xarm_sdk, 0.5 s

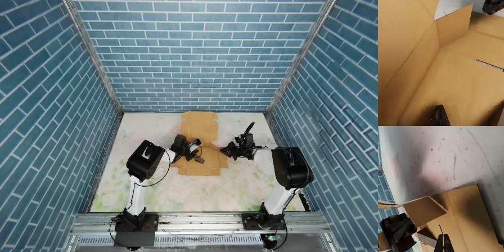R 382 -154 41, 41 67 -62, -34 -52 -79, 0. L 394 2 15, 38 -72 -58, -90 -44 -5, 0. Camera -121 66 888, 64 -1 -77, -1 -100 1
right.set_servo_cartesian([381.5, -154.3, 40.6, -128.2, 1.0, -31.8])
right.set_gripper_position(0)
left.set_servo_cartesian([394.2, 1.5, 15.5, -175.0, -54.5, -68.2])
left.set_gripper_position(0)

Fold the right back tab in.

right.set_servo_cartesian([422.6, -158.7, 36.9, -127.7, 1.6, -16.1])
left.set_servo_cartesian([379.9, 8.3, -9.8, -179.4, -49.9, -64.8])
